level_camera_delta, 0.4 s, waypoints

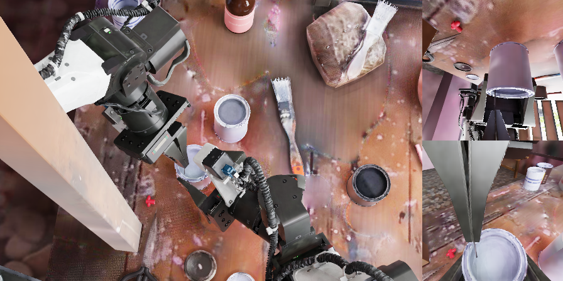R -21 911 226, -73 33 60, 64 1 77, 57. L -44 863 226, 44 79 -42, 60 9 79, 0. Camera 980, 0 96 28, 100 0 0

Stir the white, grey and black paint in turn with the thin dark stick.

R499500500500500500488 L524496520513502487499
